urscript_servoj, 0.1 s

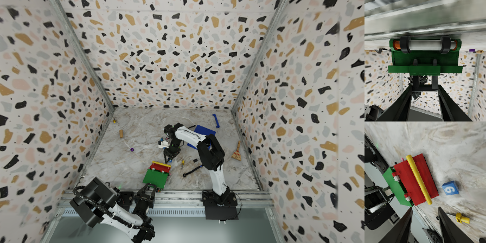R joints 43 117 92 -72 -32 -10, 205 6 83, -44 31 -84, 63 -56 -54, 48. L joints -123 103 43 -74 -64 42, 46 94 87, 92 -23 -31, 24 97 -2, 48. Camera -133 -52 872, 64 -3 -76, 0 -100 4
servoj([0.7446, 2.0500, 1.6035, -1.2605, -0.5647, -0.1684]) # right
rq_move(123) # right
servoj([-2.1526, 1.7936, 0.7510, -1.2947, -1.1240, 0.7352]) # left
rq_move(125) # left

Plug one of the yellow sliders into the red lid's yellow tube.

servoj([0.7679, 1.9502, 1.5039, -1.2022, -0.4259, 0.0856]) # right
rq_move(122) # right
rq_move(248) # left
